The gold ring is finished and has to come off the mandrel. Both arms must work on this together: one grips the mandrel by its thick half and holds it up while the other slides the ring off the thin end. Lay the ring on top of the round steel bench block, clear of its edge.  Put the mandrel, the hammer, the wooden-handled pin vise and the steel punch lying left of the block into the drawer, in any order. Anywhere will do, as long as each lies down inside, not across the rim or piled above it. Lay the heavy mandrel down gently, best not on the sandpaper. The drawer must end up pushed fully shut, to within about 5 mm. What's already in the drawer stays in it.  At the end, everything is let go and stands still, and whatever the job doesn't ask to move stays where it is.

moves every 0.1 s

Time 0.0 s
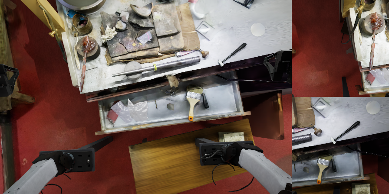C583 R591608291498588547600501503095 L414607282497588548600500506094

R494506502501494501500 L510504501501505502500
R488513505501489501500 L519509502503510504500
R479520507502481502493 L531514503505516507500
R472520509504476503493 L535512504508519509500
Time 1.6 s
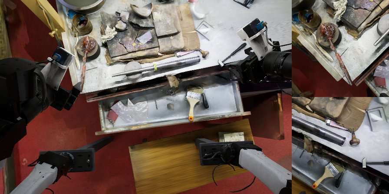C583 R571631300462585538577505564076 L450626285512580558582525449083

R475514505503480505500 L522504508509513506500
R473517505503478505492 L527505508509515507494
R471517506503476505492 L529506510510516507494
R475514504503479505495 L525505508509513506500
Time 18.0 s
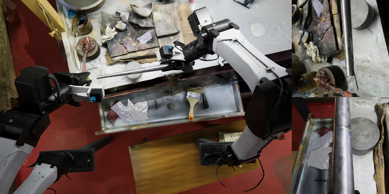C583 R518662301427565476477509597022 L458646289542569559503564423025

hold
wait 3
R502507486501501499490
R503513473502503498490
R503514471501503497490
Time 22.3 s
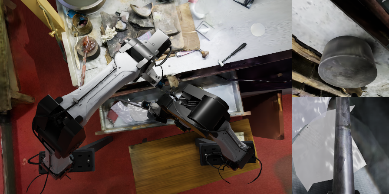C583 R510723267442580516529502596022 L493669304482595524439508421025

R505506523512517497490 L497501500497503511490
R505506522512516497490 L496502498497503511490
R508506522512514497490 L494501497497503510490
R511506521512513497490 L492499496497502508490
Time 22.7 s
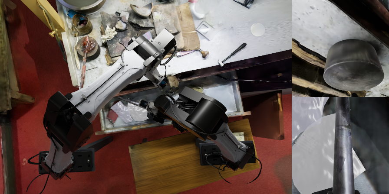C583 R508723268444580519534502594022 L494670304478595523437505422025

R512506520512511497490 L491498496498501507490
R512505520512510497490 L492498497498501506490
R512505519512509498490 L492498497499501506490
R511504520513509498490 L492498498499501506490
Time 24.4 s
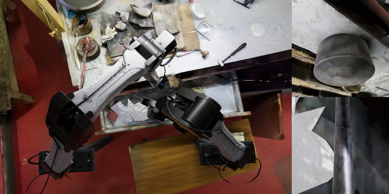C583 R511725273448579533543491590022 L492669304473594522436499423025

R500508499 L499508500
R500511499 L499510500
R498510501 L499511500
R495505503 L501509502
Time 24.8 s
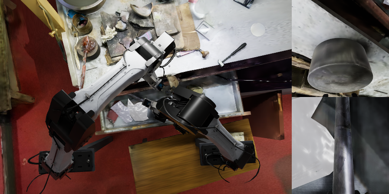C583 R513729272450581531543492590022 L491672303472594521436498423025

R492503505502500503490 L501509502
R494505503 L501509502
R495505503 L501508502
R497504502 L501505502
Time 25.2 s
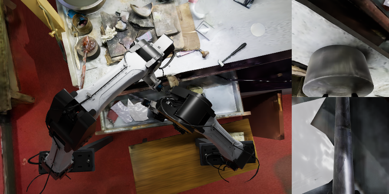C583 R511729273447578533543491590022 L491675302472594521436498423025

R499504501 L502502503
R501505500499500498517 L501502502501500498516
R501505499498500498517 L501501502501500499516
R501505499498500498515 L500501502501500499512
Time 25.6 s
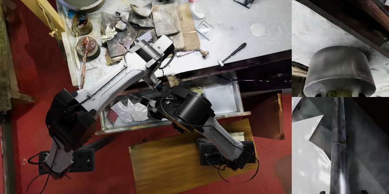C583 R507727276442573537543489590038 L491675303472594521436498423039

R512513492495500493500 L501500502
R519518486493500491500
R519518486493500490500
R517517487493500491500
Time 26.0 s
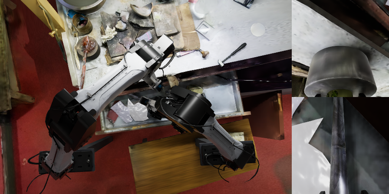C583 R507727275443574536543490590038 L491675303472594522436499423040

R514515490494500492500
R511511493496500494500
R508508495497500496500
R505505497
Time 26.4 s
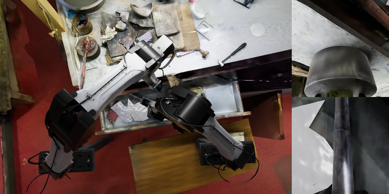C583 R510730274447578533543491590038 L491675303472594522436499424040

R502502499
hold
hold
hold
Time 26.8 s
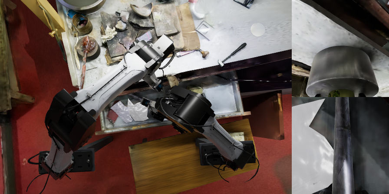C583 R510730273447578533543491590038 L491675303473593523435500424040

hold
hold
hold
R501501499
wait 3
R502487496 L500493499500499500513
R503472494 L500486499500499500513
R501468495 L500485499500499500507
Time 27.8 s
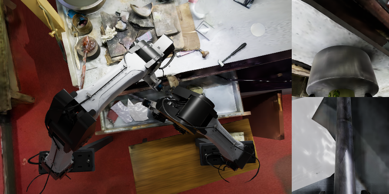C583 R513728271450581531542492590038 L492675303473593523435500424052

R502459500 L500478500
R505458505502501503500 L499475499
R513455504501502502500 L498471498
R508465505 L497477497
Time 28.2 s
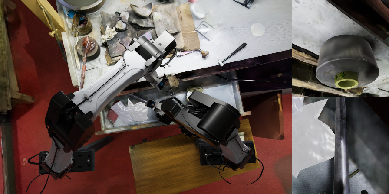C583 R517716270451581531544492589038 L492670304473594524435501424052

R513469507501501502500 L496478496
R520472505500500500500 L496479496
R529468505500500499500 L497477496
R518471506 L497480497
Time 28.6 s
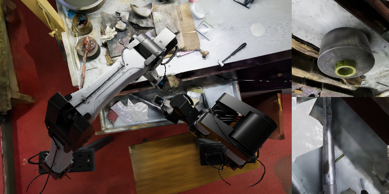C583 R526708272453582532548493588038 L492666304473593523435500424052

R518472504501498501500 L495482497
R523474501499498499500 L492484496499497500500
R529470500498499499500 L491483497499496499500
R521475502 L493483498499497499500
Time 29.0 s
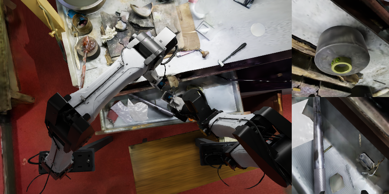C583 R534699274454582534551493586038 L492665303472594521436498424052

R522478500498498498500 L488483500500494498500
R526480500496498497500 L483485501500491497500
R530473503496499497500 L478486501500488497500
R521475506 L480487500500489497500
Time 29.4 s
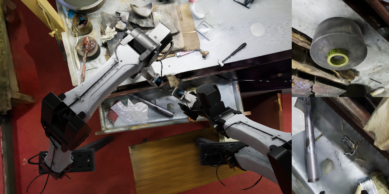C583 R544692276458585532554495584038 L488664304473594519441499420052

R517475509497497498500 L478491499500488497491
R519476512496498497500 L477494498499487497491
R523471518496500496500 L473496499500485496494
R516474516 L479494502501487496500
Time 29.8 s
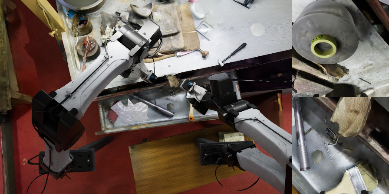C583 R551686281462588530557497582038 L481665304472595514450498414044

R514475517497499497507 L479494503501487495494
R515477520496500497507 L481494504502486494494
R518473529495502496500 L477496503501484494500
R514479524497502497500 L481495503501487495500
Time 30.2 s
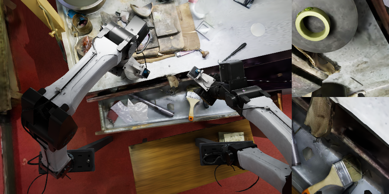C583 R557679288467590527561498579044 L474667305473596509461498408038

R513482523496502496506 L481495503502487495494
R514483524494503495506 L480496502501486495494
R517481533494505493500 L477496502501484495500
R515482530497504494500 L481494503502487496500
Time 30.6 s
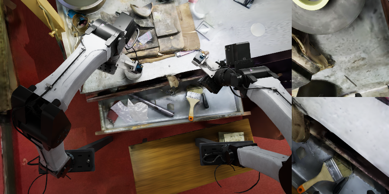C583 R561674297472593523564501577050 L467669306475597505472498404033

R514484529496504493505 L481495503502487496494
R514487526495505493505 L483495502501488495494
R514487530495505493500 L483495502501487495500
R513487527496505494500 L483494502501488496500
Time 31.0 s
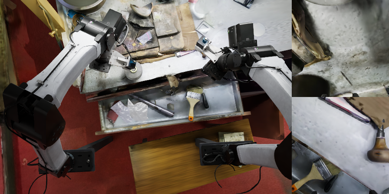C583 R564671307478596519567501574054 L462670306477597502483498402027

R510489518497504495500 L488493501502491497500
R508492514497504495500 L492493500502492497500
R507493512498504496500 L493492500502493497500
R507493514498504496500 L492492501502493497500
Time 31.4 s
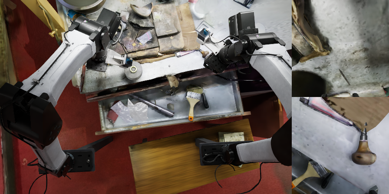C583 R565670311482597515570502572054 L459671306479598501488498401027

R506492514499504497500 L492492501501493497500
R506492514500503497500 L492492501501494498500
R506493513500503497500 L493492501501494498500
R506493512500503497500 L494492500501495498500
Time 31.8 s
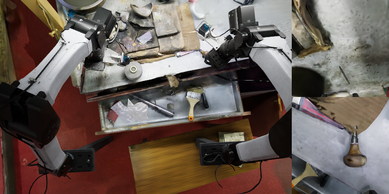C583 R566669314484598514571502570054 L457671307480598500492498400027

R506493513500503497500 L494493500501495498500
R505494510501503498500 L495493500501495498500
R504494508 L496492500501496499500
R503495505 L497492500502497499500
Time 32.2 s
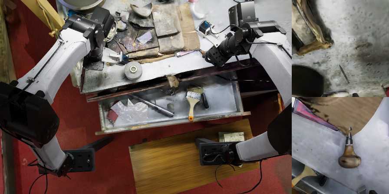C583 R567668315485598513572502569054 L457671307480598499494498400027

R503495506 L498492499502497499500
R503495506 L497492499501497499500
R503495506 L498491500502497499500
R502495506 L498491500501498499500
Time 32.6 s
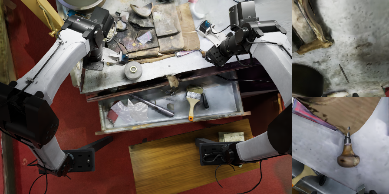C583 R567668316486598513573501569054 L456671307481598500495499400027

R502496505 L498493500
R501498503 L499496499
L499498499
hold
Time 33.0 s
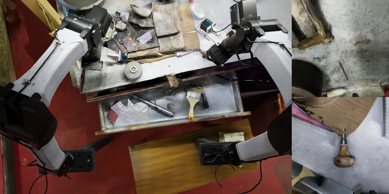C583 R568667317486598515573500568054 L456669307481598500496499400027

hold
hold
hold
hold
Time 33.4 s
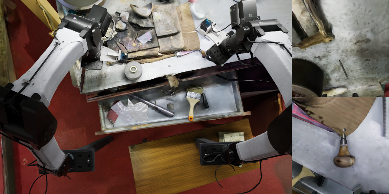C583 R568667317486598515573500568054 L456669307481598500496499400027

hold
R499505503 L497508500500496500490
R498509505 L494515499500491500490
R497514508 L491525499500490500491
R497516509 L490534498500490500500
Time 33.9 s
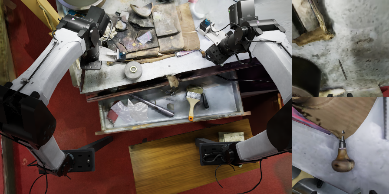C583 R568670318486598514573500568054 L454671307481598499503499400015

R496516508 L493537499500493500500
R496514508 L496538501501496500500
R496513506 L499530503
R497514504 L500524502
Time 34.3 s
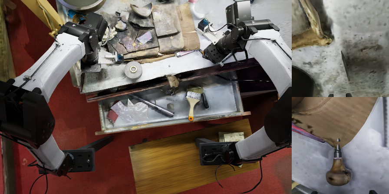C583 R567673320486598515574500568054 L452677306482598499507500400014

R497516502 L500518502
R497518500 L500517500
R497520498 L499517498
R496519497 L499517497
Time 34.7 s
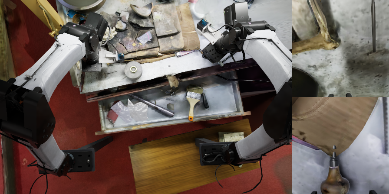C583 R567676322486598516574499567054 L452678307482598501507502400014

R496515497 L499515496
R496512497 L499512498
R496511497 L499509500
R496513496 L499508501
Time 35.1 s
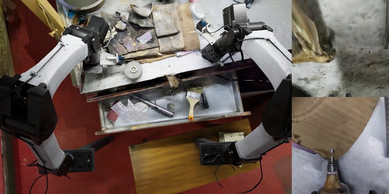C583 R567678322486598516574499567054 L452683306481598498508500400014

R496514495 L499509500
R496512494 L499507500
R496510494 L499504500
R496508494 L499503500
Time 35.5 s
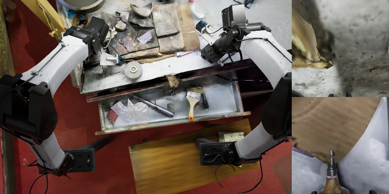C583 R567680323486598516574499567054 L452684306481598498508500400014

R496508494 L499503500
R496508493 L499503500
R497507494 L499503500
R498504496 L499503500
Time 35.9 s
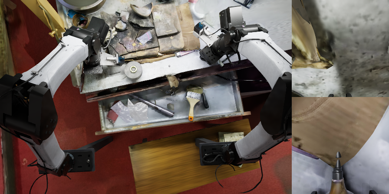C583 R566681321486598515574500568054 L452684306481598498508500400014

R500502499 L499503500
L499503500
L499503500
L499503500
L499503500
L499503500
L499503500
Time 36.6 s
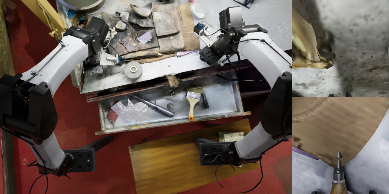C583 R566682321486598515574500568054 L452684306481598498508500400014

R500500500500500500461 L499503500
R500500500500500500461 L499503500
R500500500500500500480 L499503500
R500500500500500500483 L499503500
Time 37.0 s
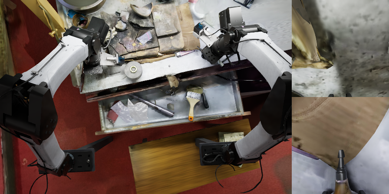C583 R566682321486598515574500568033 L452684306481598498508500400014

R500500500500500500483 L499503500
R500500500500500500483 L499503500
R506499494 L503489500
R511498488 L506476499500499499500
R515494482 L518471496501495493505
R518491476498501500490 L529466492503492486505
R519484474498504500490 L538469488504489481500
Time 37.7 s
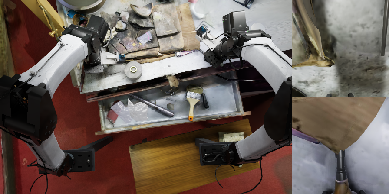C583 R569682317486598515575500567033 L455682305487599497514499401018

R516476474498507500490 L542469486506487478500
R512466477500509500490 L546479487507487477500
R510458481502512500490 L546489490507487477500
R510456483503514500490 L538500497506490482500
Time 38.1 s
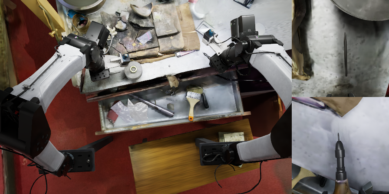C583 R572675311488598515580501560033 L464681299506600499527497404018

R510460483502514500490 L530505504506494487500
R509470485500511500490 L523501509506497491500
R508475486500510500490 L517496509506499494500
R507478487500509500490 L513494506504500496500
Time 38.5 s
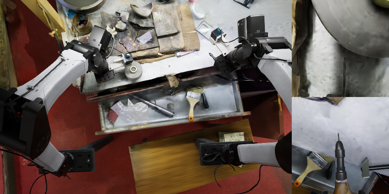C583 R574668307490598515585501552033 L468683301513599503531499405018

R507477490501508500490 L511494503502500497500
R506477491502507500490 L510494501502501497500
R505480494502505500490 L509494500
R504483497503504500490 L509493499
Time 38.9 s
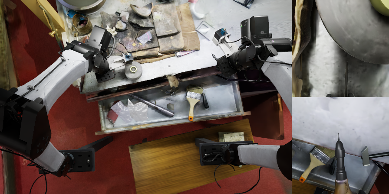C583 R575665304491598515588501547033 L469684301514599504532499405018

R504486499503503500490 L507493499
R504486501504502500490 L505493500
R503486501504501500490 L502493502
R503486501504501500490 L501497502
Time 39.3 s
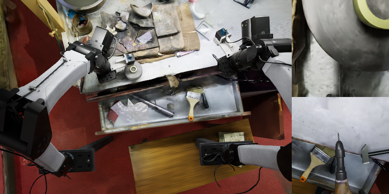C583 R575664304491598515589501546033 L471683300515599503531499405018

R503488501503501500490 L501500502
R502492501 L501503503
R501497501 L501506502
R500498502 L501505501
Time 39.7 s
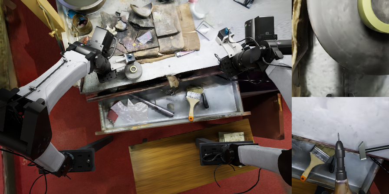C583 R576662303491598517589500546033 L471684301516599505531500405018

R499498503 L501504500
R499498503 L500504499
R500498503 L500504499
R500499502 L499504499
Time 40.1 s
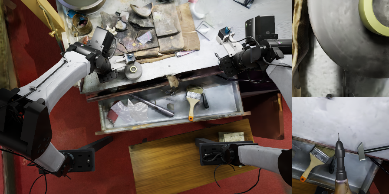C583 R576662304491598517589500545033 L471684301516599505531500405018

L499503499
L499503498
L499503498
L499503498
L499503498
L499503498
L499503498
L499503498
L499503498
L499503498499500501482
L499503498499500501482
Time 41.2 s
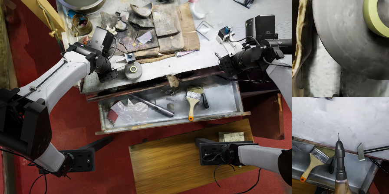C583 R576661304491598518589500545033 L471684302516599507531501405004

L499503497498500501494
L499503496
L499503496
L499503496
R507507489500502500490 L498494496
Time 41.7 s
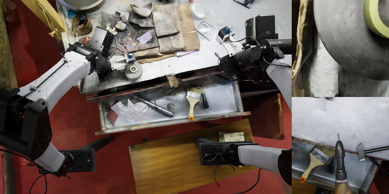C583 R576661304491598518589500545033 L471684302516598507531502405002

R515513477500504500490 L497486496
R515513475500503500490 L497486496
R516514472500503500490 L497480498
R516515474502503500490 L497475503
